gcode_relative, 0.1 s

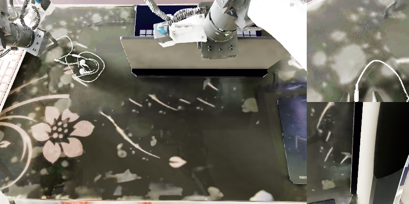R 372 -107 194, 30 8 -95, 95 6 31, 8. L 522 307 30, 51 -32 -80, -52 -85 1, 27. Camera -13 -15 691, 45 3 -89, 1 -100 -3

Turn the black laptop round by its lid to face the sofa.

T1 G91 G1 X2.8 Y0.4 Z0.5 A0.4 B-1.0 C-0.6 S0.0
T2 G91 G1 X0.0 Y0.0 Z0.0 A0.0 B0.0 C0.0 S27.5
